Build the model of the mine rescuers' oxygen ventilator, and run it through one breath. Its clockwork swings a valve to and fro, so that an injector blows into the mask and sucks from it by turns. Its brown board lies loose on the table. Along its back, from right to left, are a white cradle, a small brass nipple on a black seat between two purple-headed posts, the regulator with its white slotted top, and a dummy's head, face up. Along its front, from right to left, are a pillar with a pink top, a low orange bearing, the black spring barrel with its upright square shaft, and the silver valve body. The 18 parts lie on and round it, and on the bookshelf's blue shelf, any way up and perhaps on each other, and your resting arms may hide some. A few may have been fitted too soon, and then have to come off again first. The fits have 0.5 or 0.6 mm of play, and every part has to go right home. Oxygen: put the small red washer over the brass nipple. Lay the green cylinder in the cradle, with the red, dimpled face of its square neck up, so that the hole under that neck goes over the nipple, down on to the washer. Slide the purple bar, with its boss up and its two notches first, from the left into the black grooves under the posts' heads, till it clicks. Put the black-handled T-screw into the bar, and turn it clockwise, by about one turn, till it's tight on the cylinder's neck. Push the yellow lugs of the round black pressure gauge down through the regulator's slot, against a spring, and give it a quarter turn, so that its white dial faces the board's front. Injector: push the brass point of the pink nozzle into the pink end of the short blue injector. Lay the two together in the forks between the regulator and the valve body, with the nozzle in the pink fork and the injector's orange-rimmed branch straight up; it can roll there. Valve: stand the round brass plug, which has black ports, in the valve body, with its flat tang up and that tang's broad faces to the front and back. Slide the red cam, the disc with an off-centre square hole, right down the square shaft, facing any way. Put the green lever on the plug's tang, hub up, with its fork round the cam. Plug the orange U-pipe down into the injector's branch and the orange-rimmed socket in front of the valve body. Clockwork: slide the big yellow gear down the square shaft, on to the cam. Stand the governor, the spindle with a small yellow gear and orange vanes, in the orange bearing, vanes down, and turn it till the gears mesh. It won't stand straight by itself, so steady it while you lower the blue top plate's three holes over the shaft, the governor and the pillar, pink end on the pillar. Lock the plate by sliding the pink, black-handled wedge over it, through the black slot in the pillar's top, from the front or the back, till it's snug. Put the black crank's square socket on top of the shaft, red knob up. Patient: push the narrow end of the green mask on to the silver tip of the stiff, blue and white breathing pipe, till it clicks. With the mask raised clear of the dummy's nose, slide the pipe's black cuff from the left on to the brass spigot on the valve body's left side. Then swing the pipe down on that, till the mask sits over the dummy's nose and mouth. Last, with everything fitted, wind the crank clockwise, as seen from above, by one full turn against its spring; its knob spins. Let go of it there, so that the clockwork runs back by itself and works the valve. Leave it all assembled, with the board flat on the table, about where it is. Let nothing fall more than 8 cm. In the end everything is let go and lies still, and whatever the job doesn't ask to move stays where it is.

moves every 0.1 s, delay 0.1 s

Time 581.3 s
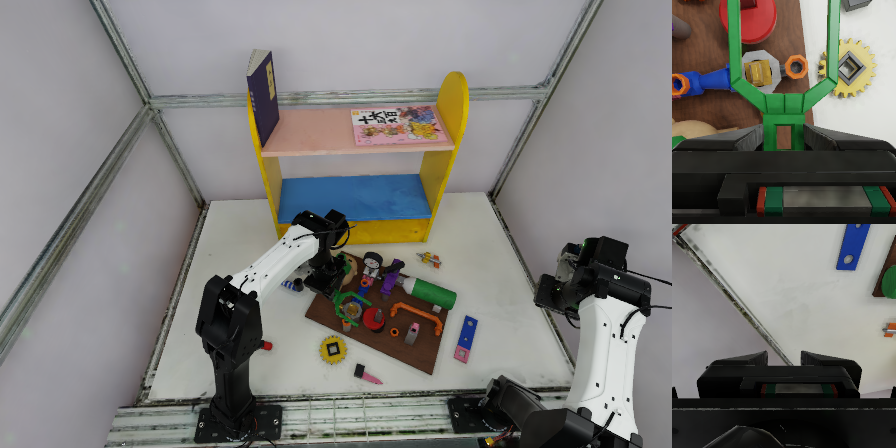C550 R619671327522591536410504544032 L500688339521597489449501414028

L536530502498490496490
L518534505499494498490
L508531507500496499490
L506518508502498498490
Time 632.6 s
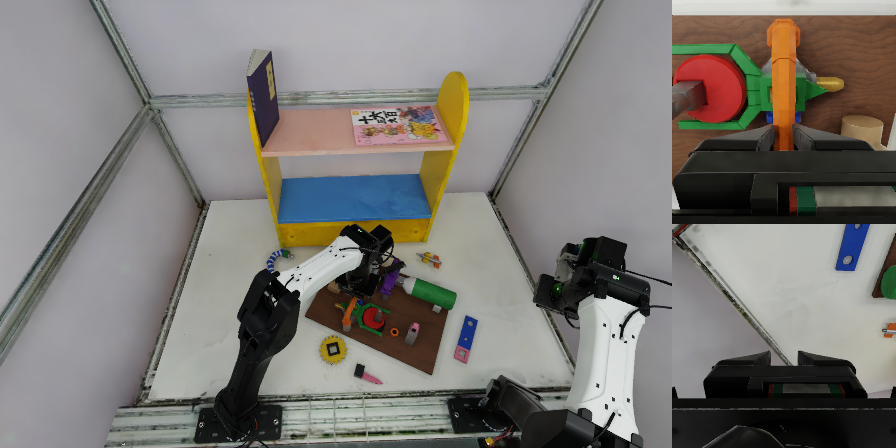C550 R619671327522591536410504544026 L510700345501600500410501544013

L501504499
L500504499
L501504499
L501504499
L501504499
L501504499
L501504499
L500504499
L500504499
L500504499
L500504499
L500504499
L500503499
L500501499
L500499500500500500490
L500499500500500500514
L500499500500500500511
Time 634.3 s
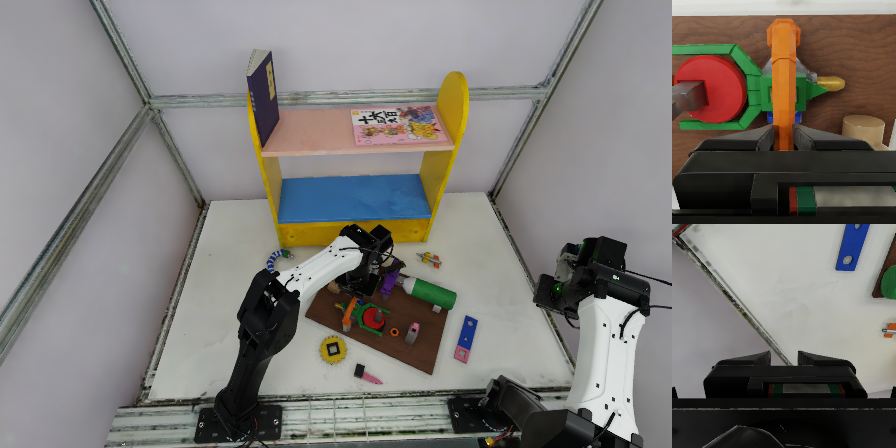C550 R619671327522591536410504544026 L510700345501600500410501544015

L500499500500500500509
L501498501
L501498501
L501498501
L501498501
L501498501
L501492501
L501486501
L500472500
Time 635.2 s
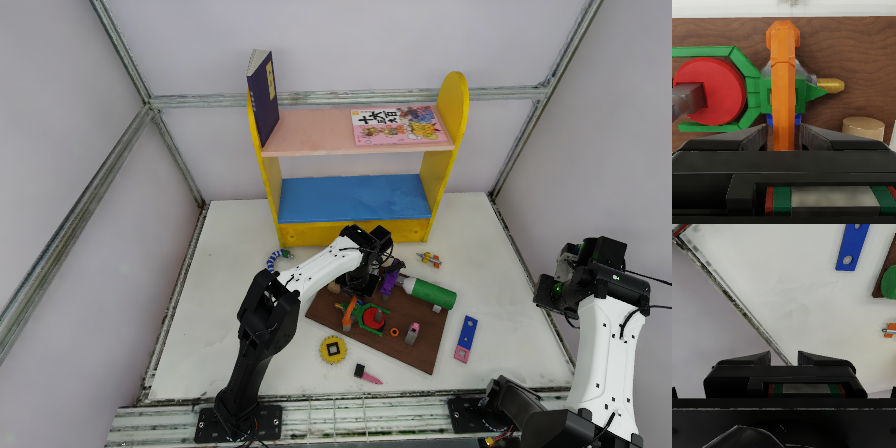C550 R619671327522591536410504544026 L509700345501600500410501544024

L500461500
L493460494500506499540
L485466487499511499540
L470482473499525498540
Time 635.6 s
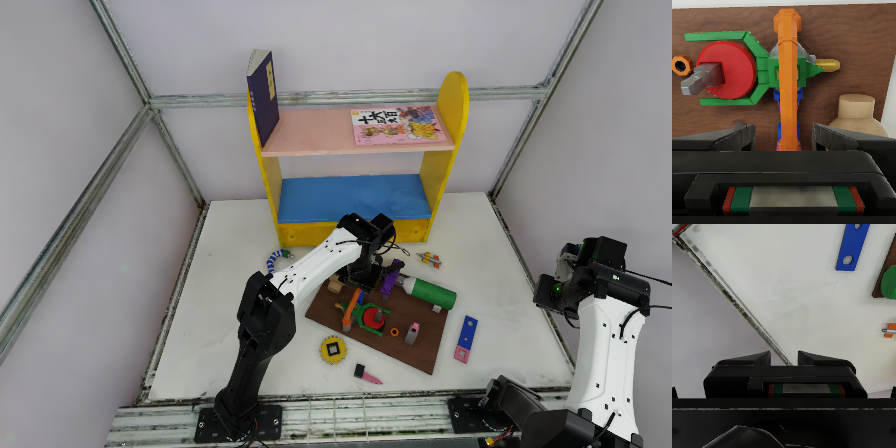C550 R619671327522591536410504544026 L510690345504600502412503548063

L462487465501536494531
L459496461504544491521
L466502467508549486507
L471515469511551485500
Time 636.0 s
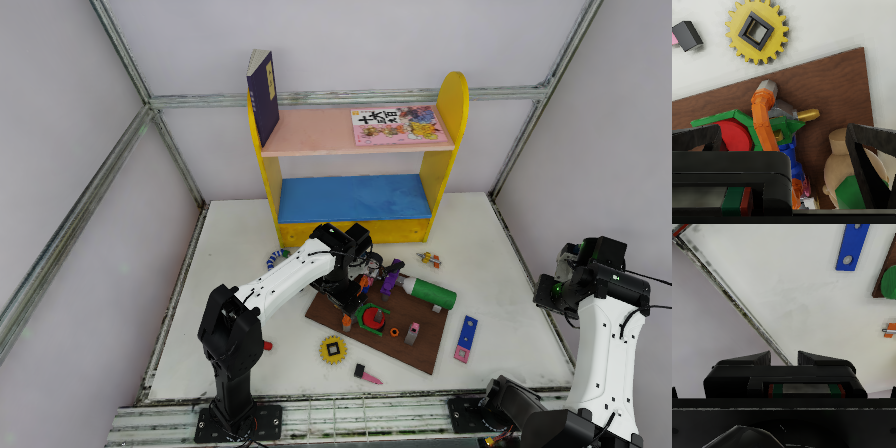C550 R619671327522591536410504544026 L493689331507600497434507575092

L472524468513552484500
L477535468514547485500
L483541469514543486500
L505542482512532489500
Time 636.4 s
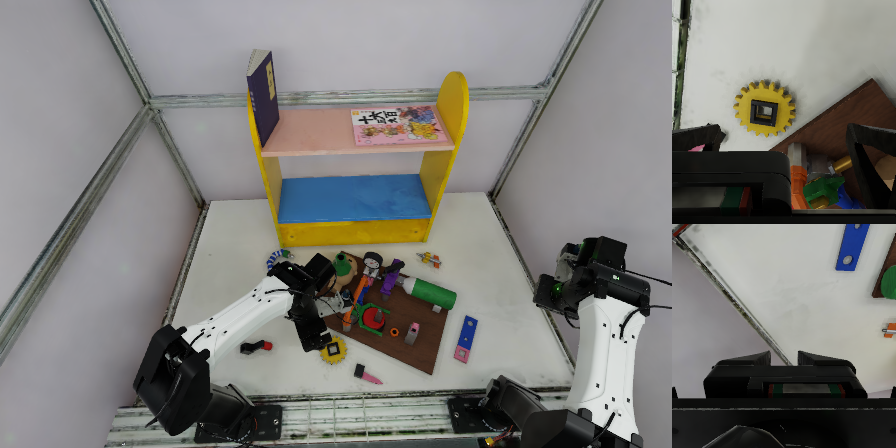C550 R619671327522591536410504544026 L480702316517599497474507596093

L523540495509523491500
L533528508507513492500
L532520510505507493500
L522510509504503494500
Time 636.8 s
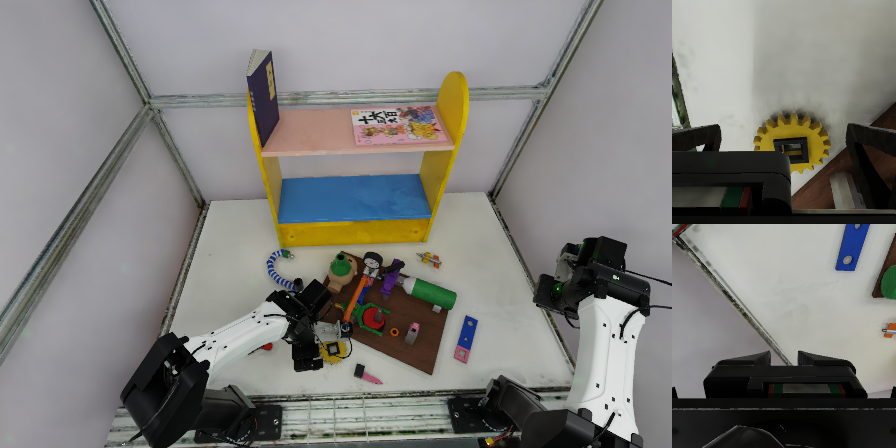C550 R619671327522591536410504544026 L483713314520598498492503600093

L515504506503501495500
L509501503501501496500
L507501500
L506501499
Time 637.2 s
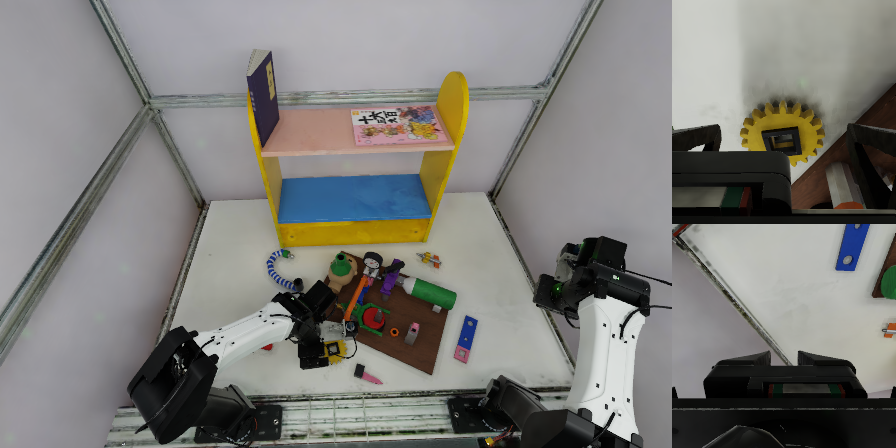C550 R619671327522591536410504544026 L486714316523597501493500600093

L505501498
L505501498
L504501498
L504502498
L504502498
L504502498
L505501498
L505501498
L504501498
L503501498
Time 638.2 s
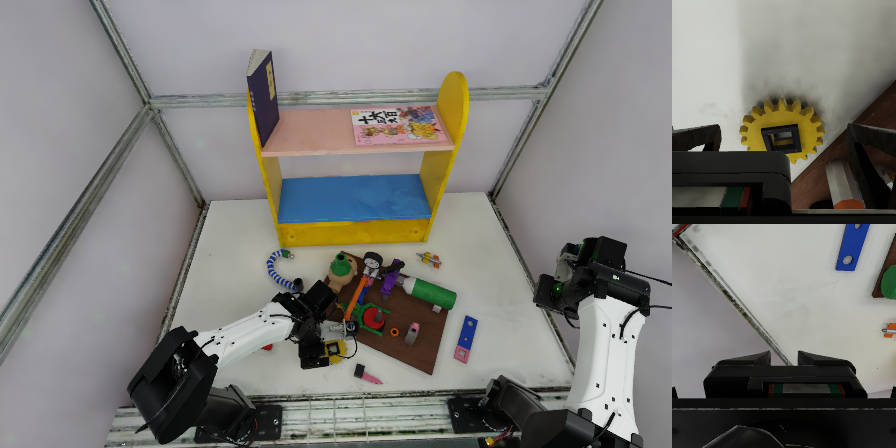C550 R619671327522591536410504544026 L486714316524597501493501600093

L503501498
L503501499
L503501499
L503501499
L503501499
L503501499
L503501499
L502501499
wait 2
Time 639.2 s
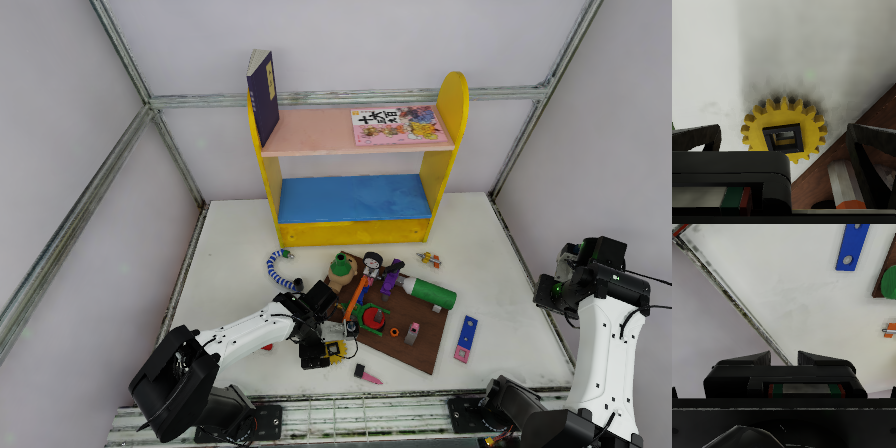C550 R619671327522591536410504544026 L487714316525597500494501600093

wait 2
L503502500
L505504500
L506506500
L506507501
L506507502501497500500
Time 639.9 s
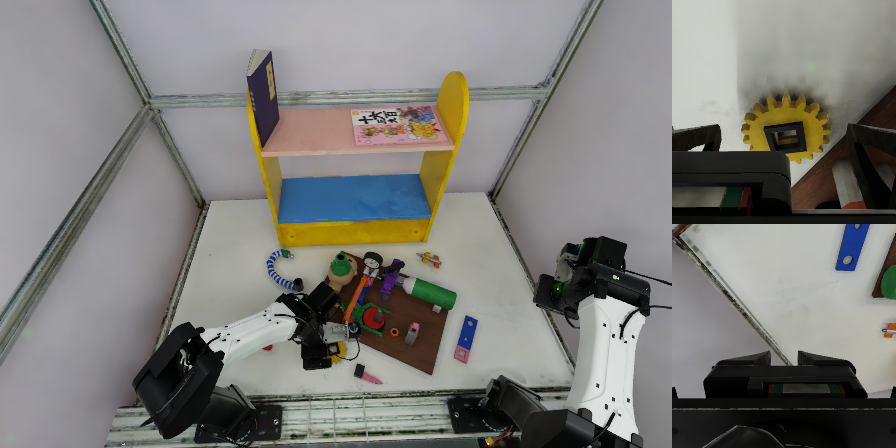C550 R619671327522591536410504544026 L489716315525597500496501600093

L506507502501497500500
L505505502501497500500
L505505504
L505506504
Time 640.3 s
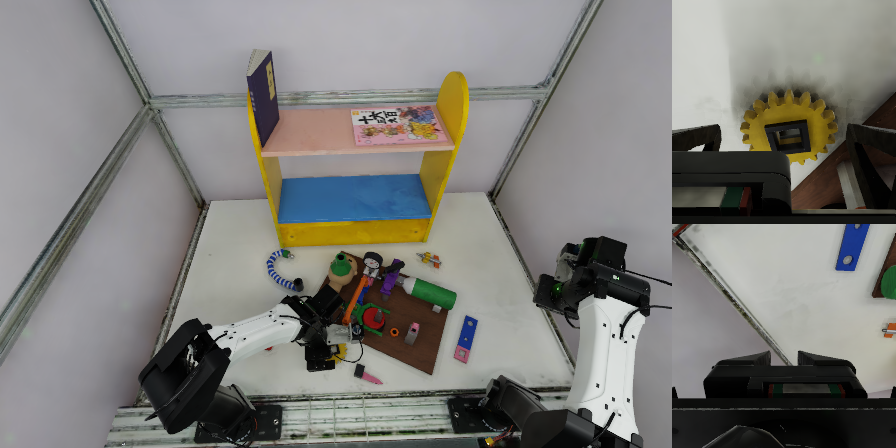C550 R619671327522591536410504544026 L491717315526597500495501600093

L505507503
L505507503
L505507504
L504507504
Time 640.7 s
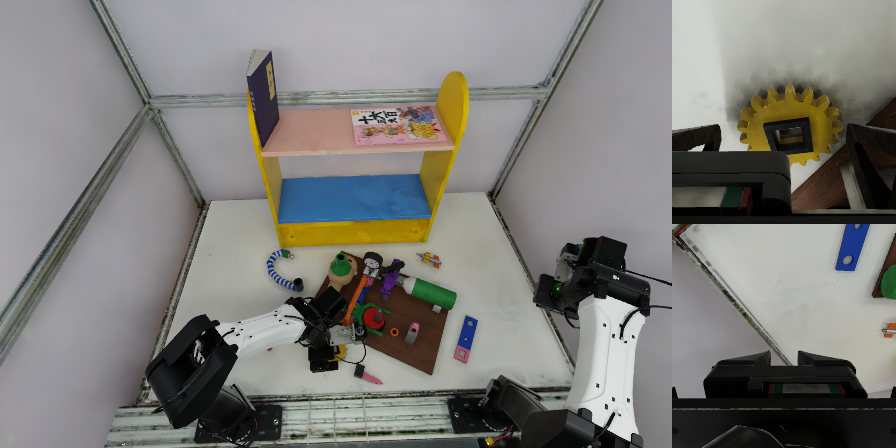C550 R619671327522591536410504544026 L493720315526597500495502600093

L502505504
L500502504
L498501504501497501500
L498501503
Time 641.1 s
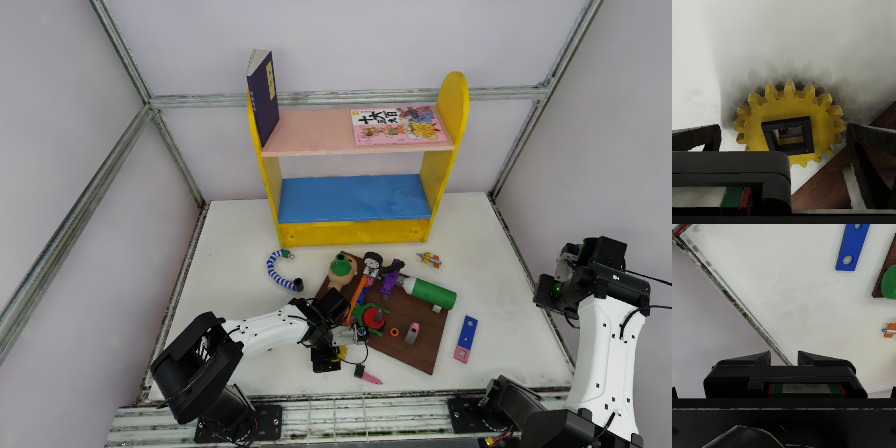C550 R619671327522591536410504544026 L494721315526597500495502600093

L498501503
L498501503
L497501503
L498501503
L498501503
L498501503
L498501503
L498501502
L498501502
L498500502
L498501502
L498501502
L498501502
L498501503
L498501502
L498500502
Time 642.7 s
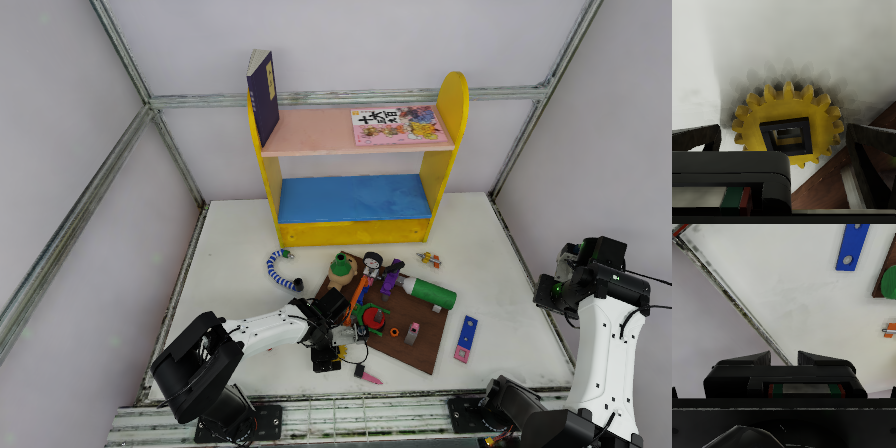C550 R619671327522591536410504544026 L494721315526597500494501600093

L498500502
L498500502
hold
L498501502
L498502502501500502500
L498502502501500502472
L499502501501500501472
L499500502501500501484
